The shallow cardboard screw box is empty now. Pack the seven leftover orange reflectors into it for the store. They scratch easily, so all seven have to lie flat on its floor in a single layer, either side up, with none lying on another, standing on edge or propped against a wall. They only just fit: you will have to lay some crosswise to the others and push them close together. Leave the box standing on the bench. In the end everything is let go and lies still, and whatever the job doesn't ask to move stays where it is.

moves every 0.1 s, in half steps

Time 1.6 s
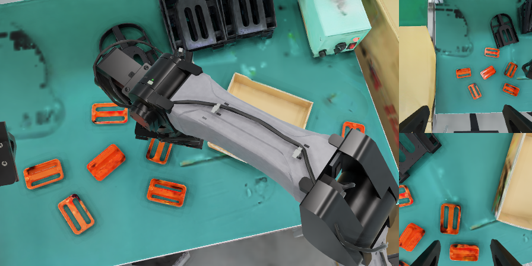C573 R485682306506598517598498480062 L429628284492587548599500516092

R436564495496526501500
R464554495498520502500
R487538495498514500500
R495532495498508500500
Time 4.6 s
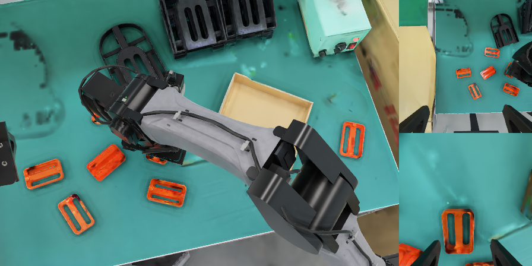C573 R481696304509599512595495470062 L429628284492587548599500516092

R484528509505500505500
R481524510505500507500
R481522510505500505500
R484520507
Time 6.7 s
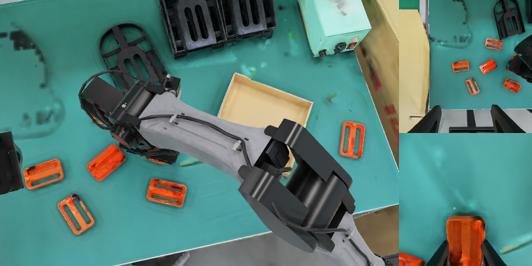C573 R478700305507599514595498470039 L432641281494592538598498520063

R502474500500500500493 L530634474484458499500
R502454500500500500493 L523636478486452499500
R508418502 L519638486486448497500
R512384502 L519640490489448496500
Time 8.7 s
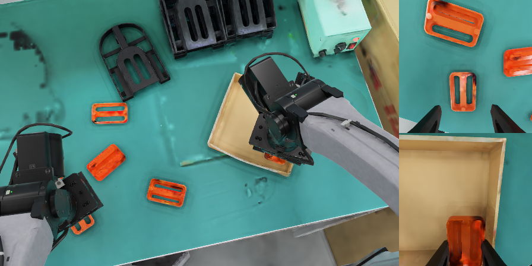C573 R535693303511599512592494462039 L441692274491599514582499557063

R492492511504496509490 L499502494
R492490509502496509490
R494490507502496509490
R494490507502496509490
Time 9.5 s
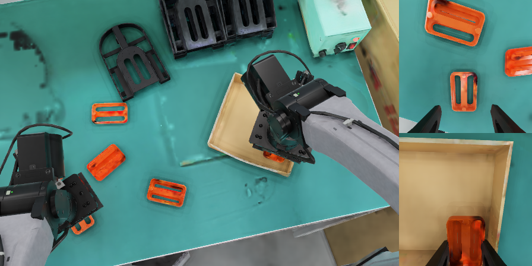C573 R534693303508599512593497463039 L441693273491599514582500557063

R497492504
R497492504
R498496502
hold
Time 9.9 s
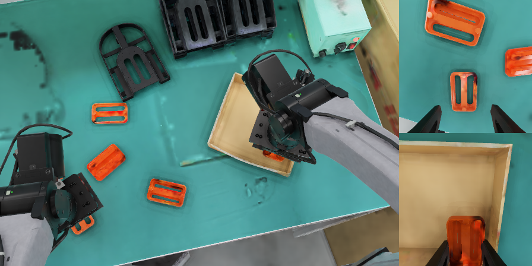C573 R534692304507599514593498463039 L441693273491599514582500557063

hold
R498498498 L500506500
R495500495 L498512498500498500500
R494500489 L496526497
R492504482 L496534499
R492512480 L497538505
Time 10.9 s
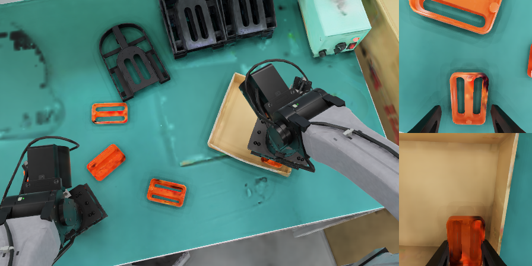C573 R533694301507599514593499464039 L442701270491599510582501557063

R502530492 L494504517508498502500
R502524492 L495500515506498501500
R502520492 L495500513
R502518492496504497490 L496502511
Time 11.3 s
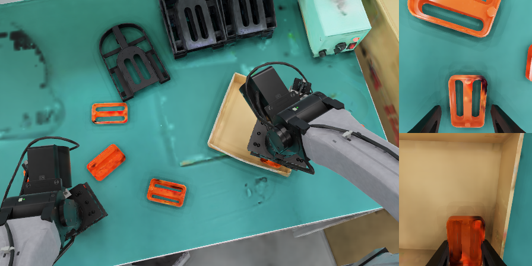C573 R533695301506599515593500464039 L442701271491599512582501557063

R502518490495504497490 L496502511
R502518490495504497490 L496500509
R502518488495504497490 L496498507
R502518488495502497490 L497498504
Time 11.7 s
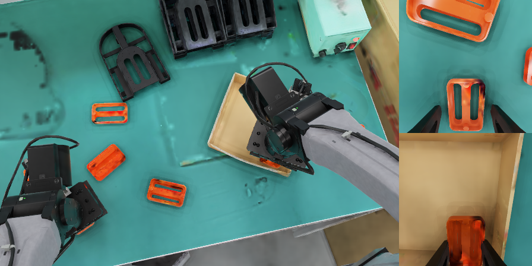C573 R533696301506599515593500463039 L441702272491599513582500557063

R504516491495502497490
R503510495
R500504498
hold
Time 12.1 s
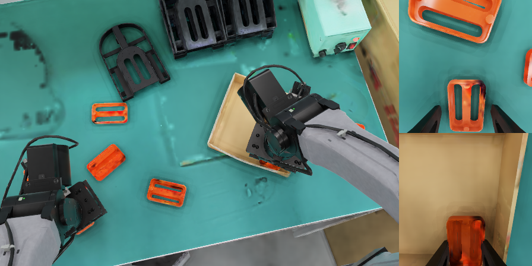C573 R533698301507599514593499462039 L441702272490599513582500558063

hold
hold
R500500500500498500514 L500498502500500500469
R500500500500498500506 L500498502500500500469
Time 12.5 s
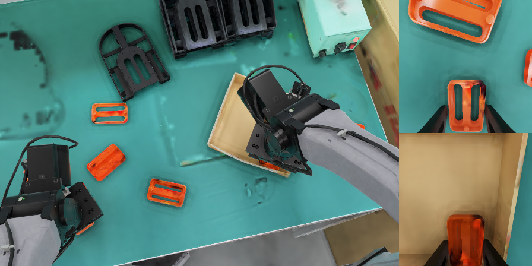C573 R533698301507599514593499462045 L441702272490599513582500558044

R500490500 L500496502500500500484
R500482500 L500492502500500500492
R502450500 L500466502500500500492
R502416500 L500440502500500500492
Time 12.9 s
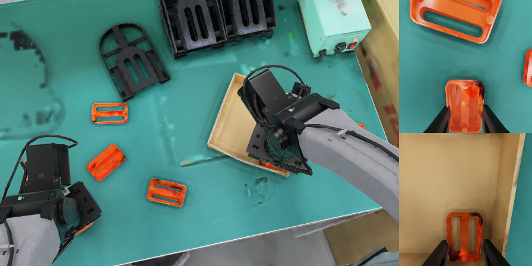C573 R533696300508599512593497462045 L441700272490599513582500558040

R525398507502496500500 L509406506502504500490
R549394510504494501500 L517384506502506500490
R600426509500488500500 L561406513498520500490
R636456512496482499500 L600440519494534501490
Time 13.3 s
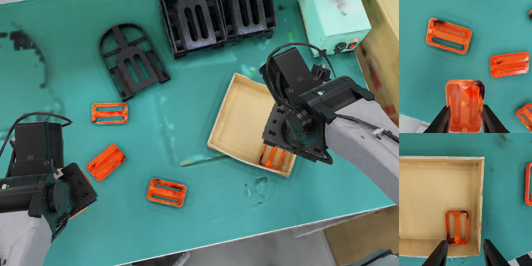C573 R541685304507599515592499461045 L445685278490598519585498553040

R654476516496476499500 L639476527490548500490
R651490511498466500500 L648496537488550500490
R624504505498464502500 L649502551492550500490
R596510508502464502500 L649498560496550501490
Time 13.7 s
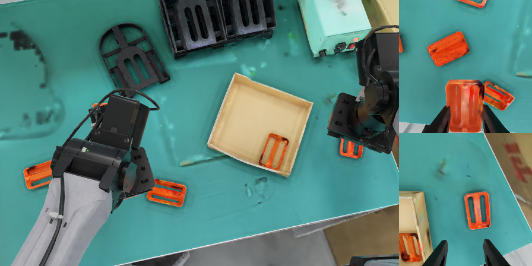C573 R565685306508599511593497464045 L466684285495599516596500530040

R550518513505468503500 L652496562500552500490
R520530512505474503500 L656496565500554500490
R502530511505480503500 L656498565500556500490
R500524512505488503500 L656500563500560500490
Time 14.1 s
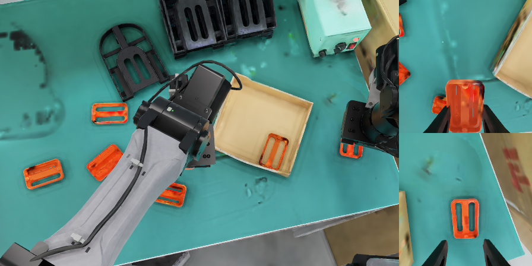C573 R571690305506599511597497475045 L494685299500598519600500501040

R501510515507492504500 L654502555498562502490
R503502515507496504500 L653504548496564501490
R504498511505496503500 L626516532493558503490
R502498509505498503500 L599530516491550502490
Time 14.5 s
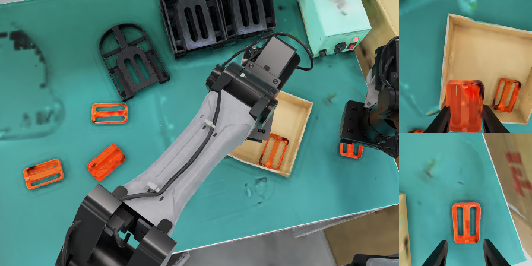C573 R571691306506599513597497476045 L517686311505598522597501475040

R503500507 L553548491487534503490
R503500507 L530554482487524503490
R503498505 L519546477490518500490
R501498504 L519540477492516498490
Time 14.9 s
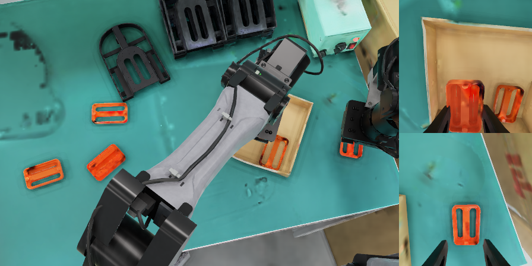C573 R571691307505599514597498477045 L519691312503598519595503468040

L519534479492514498490
L522524482493512496490
L524520483495512497490
L522518482495512497490
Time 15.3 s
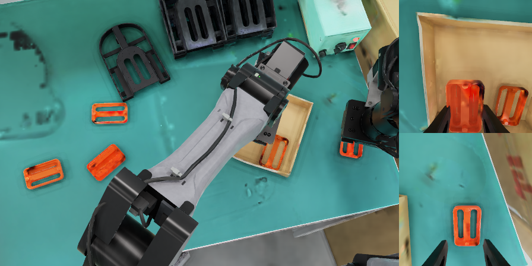C573 R571691307504599514597499477045 L519693311503598518595503468040

L522518482495512497490
L521518480493512496490
L518518481493510496490
L511514486494508499490
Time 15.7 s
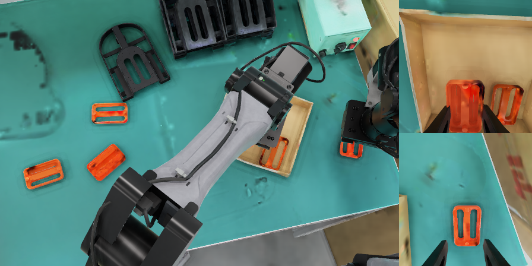C573 R571691307504599514597499477045 L522695310505599516593502464040

L506508493
hold
hold
hold
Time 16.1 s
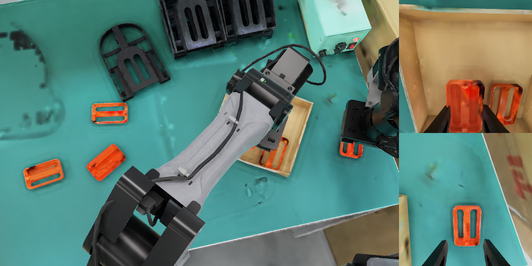C573 R571691307504599514597499477045 L522695309505599515593501462040

hold
R500504500500500500517 L499498496
R502510500500500500517 L498498491
R502524500500500500510 L497500485
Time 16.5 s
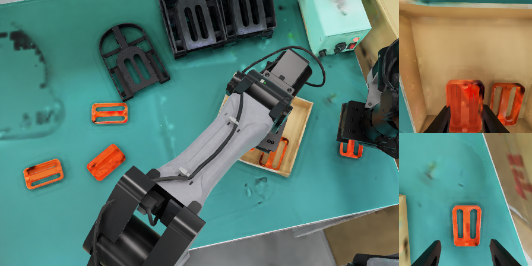C573 R571692307504599514597499477061 L522697308505599514593501462040

R504534503 L498496481
R502538502 L501494486
R501540506 L503490495505496495490
R501534506 L506490501508496493490
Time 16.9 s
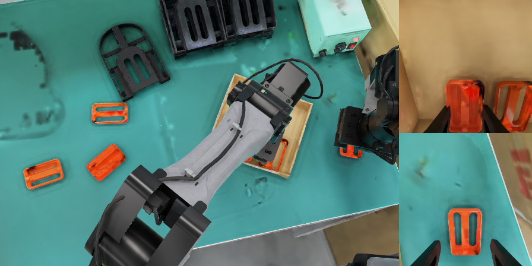C573 R571697306505599514597499476062 L521701305503599512592502461040

R500526508 L503494505508496493490
R500516508 L503496505508496493490
R501512506 L504498503505496495490
R500512502 L504498503505496495490
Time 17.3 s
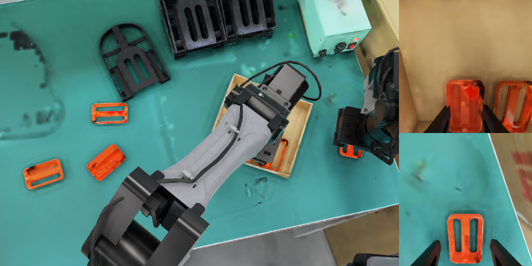C573 R572698307505599516597499476062 L521701305504599513592501461040

R500512500 L504498503505496497490
R498512498 L504498503505496497490
R498512498 L504496503503496496490
R498510498 L504496503503496496490
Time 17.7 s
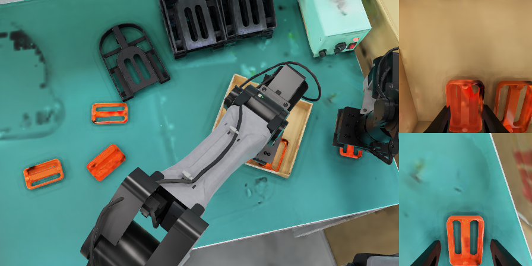C573 R572699307505599515597499477062 L521701305504599514592501461040

R500506500 L504496503503496496490
R500502500 L504496503
L504496503
L504496503
L504496503
L504496503
L504496503
L504496503
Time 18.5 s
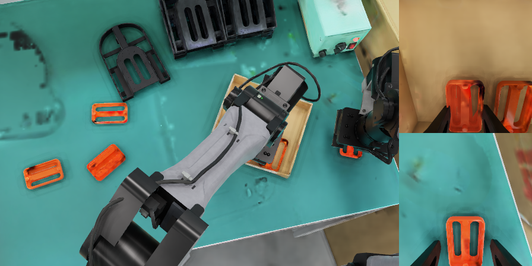C573 R572699307504599514597499477062 L521701305505599514592501461040

R500498500500500500469 L504496503502496498514
R500498500500500500469 L504494503502496498506
R500496500500500500484 L504484503
R500494500500500500492 L501470504
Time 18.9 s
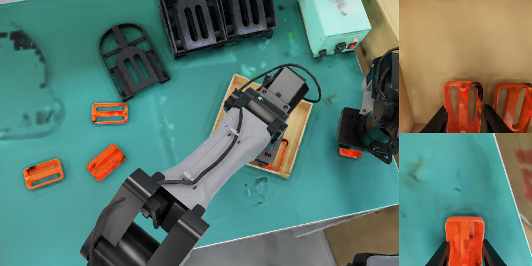C573 R572699307504599514597499477039 L522702305505599515592501462046

R500468500500500500492 L497436504
R500446500500500500493 L497400504
R491410506 L471384502502504498500
R483380513504504499490 L442382494504510499500
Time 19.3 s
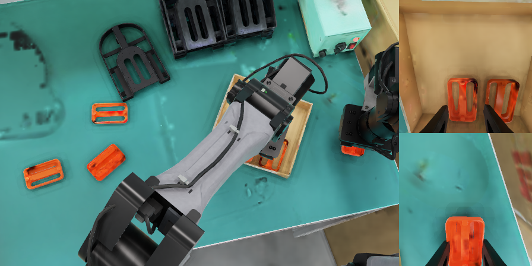C573 R572694308504599514597499477039 L522694306507598516592500461046

R439394518504508499490 L388410481504520499500
R399426516500514500490 L343440478504528499500
R363468512494520499490 L319468479506534499500
R359488518493532496490 L331476489511540496500
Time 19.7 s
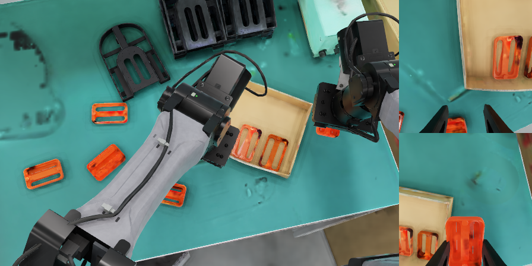C573 R553684313501599516598502479039 L497688300507599514589500455046

R387508523495536493490 L347476497516548491500
R414518523500536492490 L355472498519552490500
R460524516502532492490 L353474498519554490500
R488528518506524493490 L352476494519556490500
